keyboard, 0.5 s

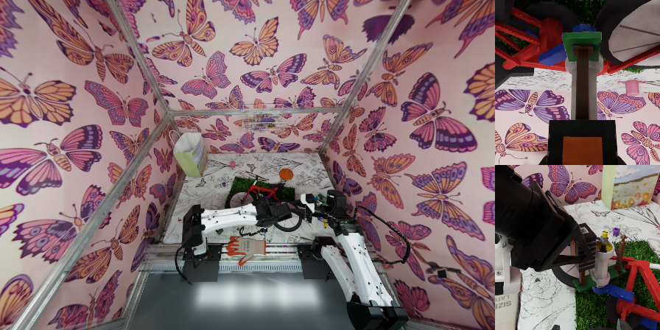R 199 638 270, -92 25 30, 31 -1 95, 34. L 60 685 312, -2 70 71, -100 1 -4, 36. Camera 883, -1 77 64, 100 2 0

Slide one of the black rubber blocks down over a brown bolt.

R> x1 L> a3 f26 s1 j1 x36
